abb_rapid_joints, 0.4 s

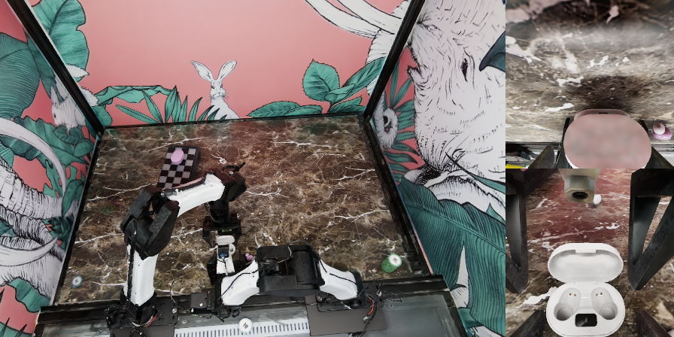R joints 89 128 69 -30 66 88, 156 57 12, 92 0 -40, 0 -100 1, 73. L joints -42 117 82 -74 17 -43, 186 65 48, -43 0 -90, 4 -100 -1, 73. Camera -166 -9 986, 56 -4 -83, -7 -100 -1
T_ROB_R: MoveAbsJ [88.9,128.0,68.9,-30.1,66.2,88.2], vmax, fine, tool0;
T_ROB_R: g_MoveTo 73.2;
T_ROB_L: MoveAbsJ [-41.5,117.0,81.9,-73.5,16.6,-43.1], vmax, fine, tool0;
T_ROB_L: g_MoveTo 73.4;

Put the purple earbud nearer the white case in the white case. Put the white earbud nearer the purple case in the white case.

T_ROB_R: MoveAbsJ [92.6,121.9,69.8,-41.8,65.0,93.4], vmax, fine, tool0;
T_ROB_R: g_MoveTo 74.2;
T_ROB_L: MoveAbsJ [-45.0,110.7,85.5,-74.8,5.7,-49.7], vmax, fine, tool0;
T_ROB_L: g_MoveTo 74.1;
